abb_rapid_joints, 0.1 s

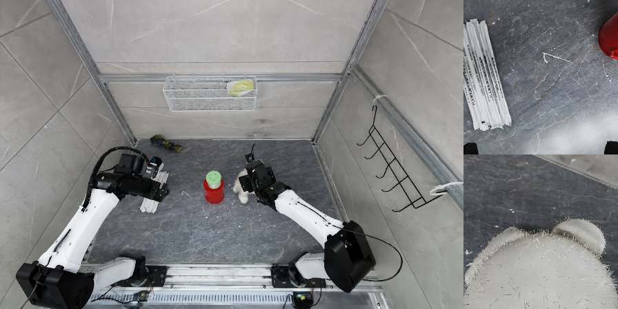R joints 33 78 53 -17 22 2, 357 -152 183, 78 5 -62, 24 -94 24, 93. L joints -8 67 66 -62 5 10, 272 249 209, 43 -16 -89, -34 -94 0, 94. Camera -121 -57 886, 65 1 -76, 0 -100 -1
T_ROB_R: MoveAbsJ [32.9,77.7,53.1,-17.4,22.3,1.5], vmax, fine, tool0;
T_ROB_R: g_MoveTo 93.0;
T_ROB_L: MoveAbsJ [-8.2,67.0,66.1,-61.8,4.9,10.4], vmax, fine, tool0;
T_ROB_L: g_MoveTo 93.5;

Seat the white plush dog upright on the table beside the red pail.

T_ROB_R: MoveAbsJ [33.1,77.3,54.1,-19.0,22.5,1.8], vmax, fine, tool0;
T_ROB_R: g_MoveTo 93.8;
T_ROB_L: g_MoveTo 93.8;
